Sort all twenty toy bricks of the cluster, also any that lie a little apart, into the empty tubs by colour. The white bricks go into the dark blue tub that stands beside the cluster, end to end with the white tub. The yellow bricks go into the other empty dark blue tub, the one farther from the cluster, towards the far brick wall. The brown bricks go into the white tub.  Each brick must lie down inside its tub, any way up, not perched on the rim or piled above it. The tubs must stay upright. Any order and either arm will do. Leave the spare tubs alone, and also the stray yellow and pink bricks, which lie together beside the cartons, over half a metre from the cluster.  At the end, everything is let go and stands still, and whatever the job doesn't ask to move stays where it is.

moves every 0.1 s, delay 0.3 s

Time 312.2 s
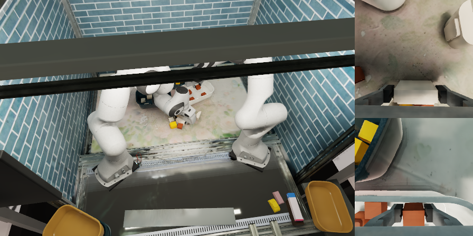C554 R536790535498600498587503549045e582657467 L506793460499600500583501444065e461648416

L502499502
L501498500
R502498500
R502498500 L499498498500500500495
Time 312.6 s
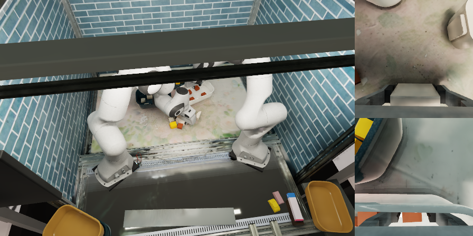C554 R535792536499600500587501549042e581659467 L506794461499600500583501444066e462650417

R502498499 L498497498500500500495
R502492497 L496492497500500500495
R503486494 L495487495500500500491
R503476494 L494477495500500500495
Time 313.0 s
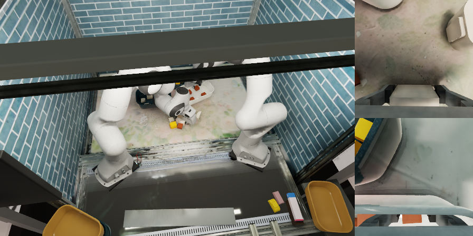C554 R536791536499600500587501549042e581659467 L506794461500600500583501444063e462650417

R503467493 L493467494500500500495
R502453489499502499500 L490452495500501501495
R502442484498504499500 L487440496500502501506
R501448464497512500500 L479439510500509501500
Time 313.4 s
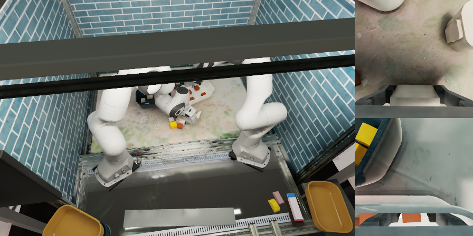C554 R535788538499600502587500549042e581657466 L507792461500600501583500444063e460648416

R500459445497519501500 L471442522501515501500
R502475422497526501500 L461460541501523502500
R503487407496530501500 L454477555501528502500
R503493400498532501500 L450490563501531503500
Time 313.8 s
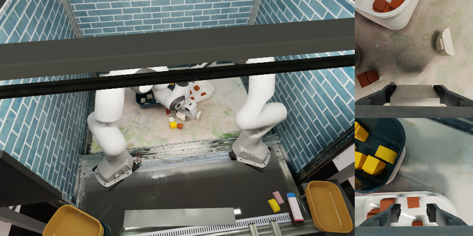C554 R534775535499600503591499541042e582649458 L506778465501600500580499439063e453642412

R504494399499533501500 L451498567501533503500
R506494400499534501500 L455501568500533503500
R507493403500534501500 L459503569500534504500
R508498409500533501500 L465507565500531504500
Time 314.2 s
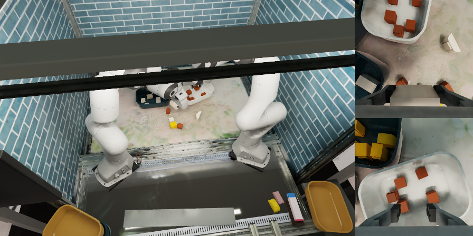C554 R532774511500600501599500510042e582641446 L492771483503600501558499419063e445640415

R507503413500532501500 L470510561500529503500
R508517431500525501500 L480512544500521503500
R509529447500519501500 L488513530499515503500
R511530468500511501500 L496510514499509503500
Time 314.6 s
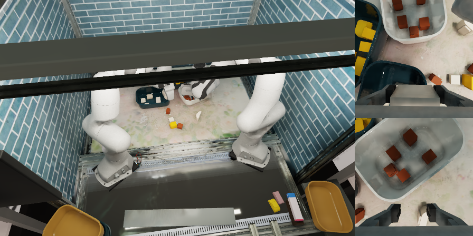C554 R531775485501600501597500477042e582636435 L479771503503600501529500404063e442643423

R512528482499506501500 L501506505499505503500
R510520492 L502501501500503503500
R507513496e491505506 L500499500500502503500
R505507497e494503501 L498498501500502503500
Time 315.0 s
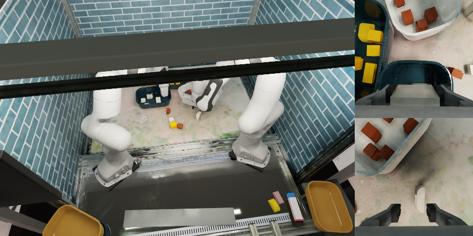C554 R533782472499600502592501462042e580636433 L476775510503600501518500402063e442646429

R503503497 L497498501500502504500
R502502496 L497498501500501503500
R502502497 L497498501
R503502497 L498499500
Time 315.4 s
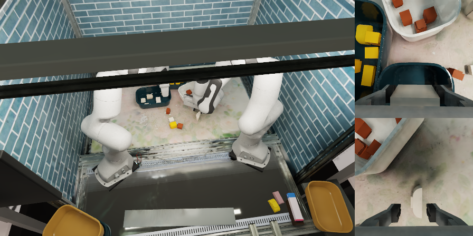C554 R534784471499600501592501461042e577637435 L477775510502600500516500401063e442647429

R503502498
R503502498
R502501498
hold
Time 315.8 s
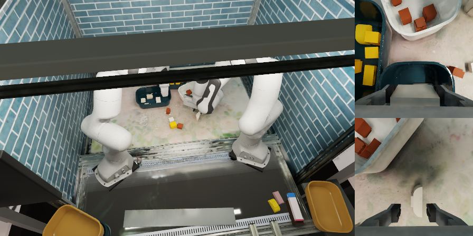C554 R534784471499600501592501461042e577637435 L476775510500600500516500401063e442647429

hold
hold
hold
hold
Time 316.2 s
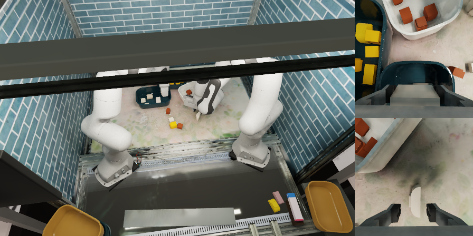C554 R535785470499600500592501461042e577637435 L476775510500600500516500401063e442647430

R499504501 L502510503
R498509502 L504520507
R498514502 L504531506
R498517502 L504540507
R498518502 L504542506
R497516503 L504541505
R497513503 L505532505
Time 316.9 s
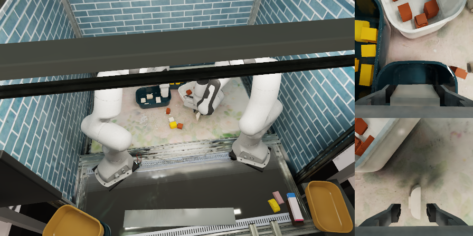C554 R535787470499600500592501461042e575639437 L476779510499600500516500401063e443649432

R496509504 L505523505
R496506504 L506513505
R496503504 L506506504
R495502504501500499495 L506503504501500498514
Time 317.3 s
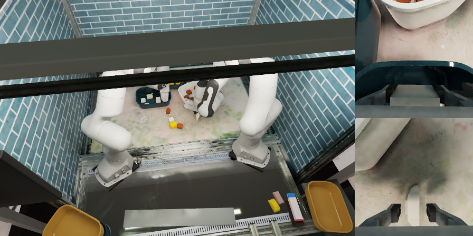C554 R536791470499600500592501461042e572641439 L475789510498600499516500401063e446654436

R495501504501500499495 L505503504501500498514
R495501503500500499491 L505503503501500498511
R495501502500500500495 L505504503
R498501501500500500493 L504504502
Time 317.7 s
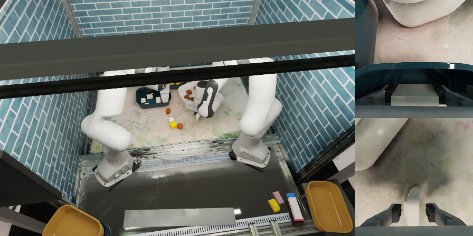C554 R536791470499600501592501461033e571641440 L475790510498600499516500401076e446655437

L503504502
L501504502
L500502502
R502500501
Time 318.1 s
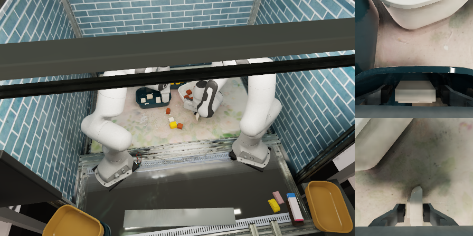C554 R534792470499600501592501461026e570642440 L477790511499600500516501401076e446656437

R502499501499500500495 L498494498
R502498500499500500495 L497487495
R503493498499500500491 L497477494
R504488495500500499491 L497467493
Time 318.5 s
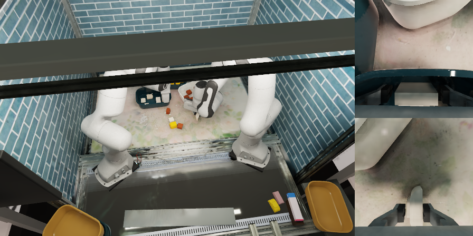C554 R534792470499600501592501461025e571642440 L477791511500600500517500401076e447656438

R502478495500499499495 L495449492500500500500
R501469494500498499495 L492435490
R491456498500496500495 L475436485499495501500
R483447503500495500506 L458442479499491501500
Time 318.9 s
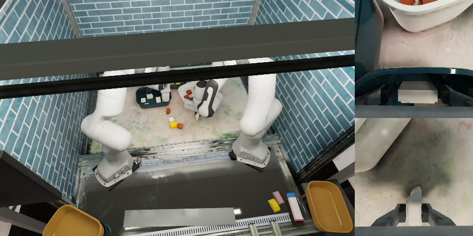C554 R535792471499600500592501460022e572641439 L477787513500600502517501401076e445654436

R462441512501490500500 L437461469498486501500
R443439521501486500500 L423477461498483501500
R425455527500484501500 L417489455498481501500
R415472530499483501500 L416494452499480500500
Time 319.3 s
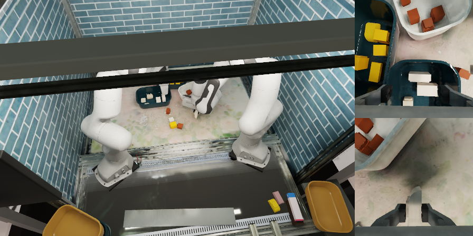C554 R529781472500600500593500464022e577637435 L471771513501600502523502403076e440646429

R411490529497482500500 L419496452499480500500
R410504527496481500500 L421495452500480499500
R409511527496480499500 L423494452500480499500
R409513528497480499500 L425494453501480499500
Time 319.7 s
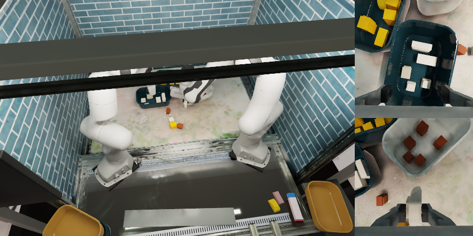C554 R508767482499600504598502479022e576637433 L445771505499600500541501409076e431640422

R408511528498480499500 L432495455500481499500
R406507529498480499500 L438496457501482498500
R410506526498481499500 L458497464501487498500
R415506524498482499500 L475498471501492498500
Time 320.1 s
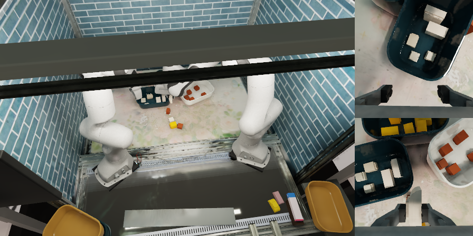C554 R483769491499600502600501496022e565647443 L420771495498600500558501419076e424636417

R435508516499487500500 L492497479500496498500
R454510509499490500500 L502496484
R472507501499493500500 L505495487
R484502496499495499500 L505495487
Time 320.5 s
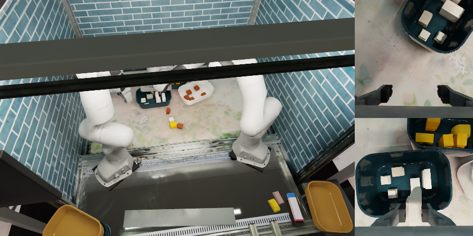C554 R461771500499600501599501511022e554660450 L408772489498600500568501427076e420635415

R489496493499496499500 L505495487
R491492491499496499500 L505495487
R491491490499495500500 L504495488
R492492490499495500500 L504495491
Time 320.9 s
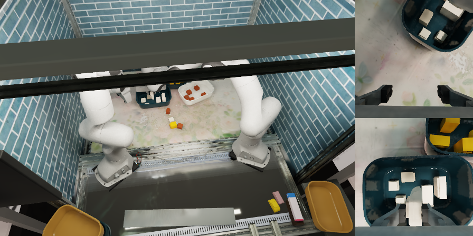C554 R456775503499600501599501513022e549667453 L408772489498600500568501427076e420635414

R493493490499496500500 L503496495
R496495492 L501498498
R499496496
R501498499 L499502501
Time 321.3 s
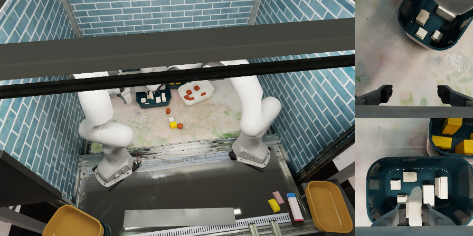C554 R454774501499600501599500516022e549667453 L409771486500600500568500427076e419634412

R503498500 L499503502
R503498500 L499503502
R503498500 L499503502
R503499501 L499503502
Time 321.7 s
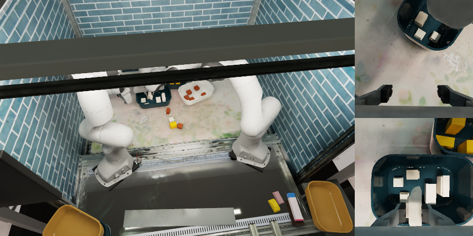C554 R453773500500600501598500518022e548667452 L409770485500600501568500427076e419633410

R503499501 L499503502
R503500500 L499503502
R502500499 L499503502
R502501498 L499503502
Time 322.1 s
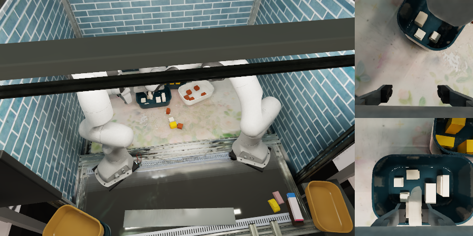C554 R453773500499600500598501517022e548667452 L409770485500600501568500427076e419633410

R501501498 L499502502
R501500498 L499501503
L499500504
L499499503
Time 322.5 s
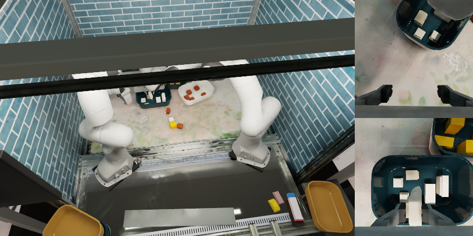C554 R454773500499600500599501517022e548667452 L409771485500600500568500427076e419633411

L500499502
hold
hold
hold
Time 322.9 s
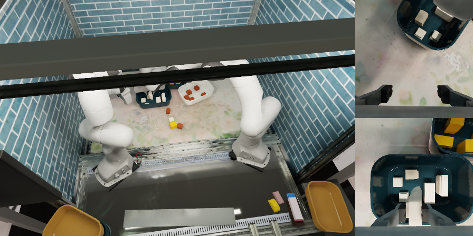C554 R454773500500600500598500517022e549667452 L409771486500600500568500427076e419633411

R496513502
R492524505
R492537505
R491547506
R490549507
R489546507
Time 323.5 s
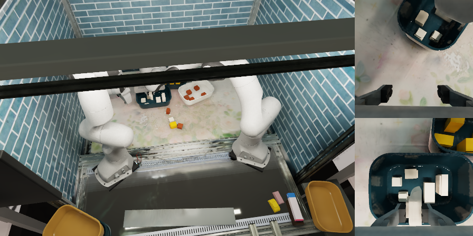C554 R454775500500600499598500517022e548668453 L409771486500600500568500427076e419633411

R489536507
R489526507503500501500
R488516507504499501500
R489510507504499500500
